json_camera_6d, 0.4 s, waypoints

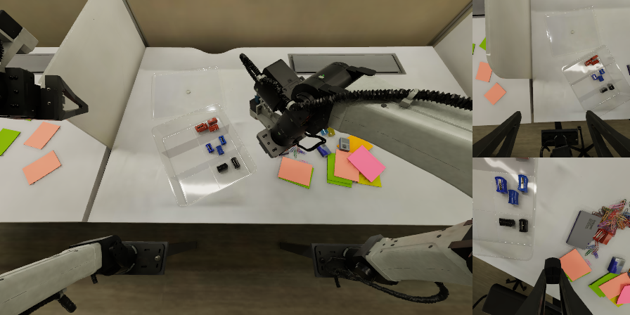R 95 -28 481, -12 27 96, 83 -50 24, 18. L -339 -95 328, 3 -5 100, 100 3 -3, 94. Camera 554, -1 -41 -91
{"right": {"position": [0.095, -0.028, 0.481], "rotation": [-0.543, -0.824, 0.164, 0.831, -0.500, 0.241], "gripper": 0.018}, "left": {"position": [-0.339, -0.095, 0.328], "rotation": [0.024, -0.998, -0.054, 0.999, 0.025, -0.031], "gripper": 0.094}}

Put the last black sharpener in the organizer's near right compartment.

{"right": {"position": [-0.006, 0.013, 0.490], "rotation": [-0.443, -0.869, 0.222, 0.887, -0.387, 0.254], "gripper": 0.005}, "left": {"position": [-0.338, -0.095, 0.328], "rotation": [0.025, -0.998, -0.054, 0.999, 0.026, -0.031], "gripper": 0.094}}
